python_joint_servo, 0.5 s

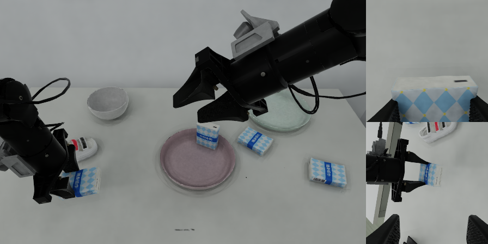R joints 25 91 -82 45 58 3, 300 9 277, 15 76 -64, 21 -65 -73, 53. L joints -5 95 -56 -9 51 -94, 300 244 83, 4 -15 -99, 99 11 3, 47. Camera 15 26 527, 71 0 -70, 0 -100 0
right.servo_j([0.435, 1.589, -1.431, 0.792, 1.013, 0.044])
right.gripper.move(0.053)
left.servo_j([-0.082, 1.654, -0.985, -0.153, 0.882, -1.635])
left.gripper.move(0.047)

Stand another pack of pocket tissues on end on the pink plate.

right.gripper.move(0.052)
left.servo_j([-0.171, 1.487, -1.007, -0.608, 0.947, -1.611])
left.gripper.move(0.028)
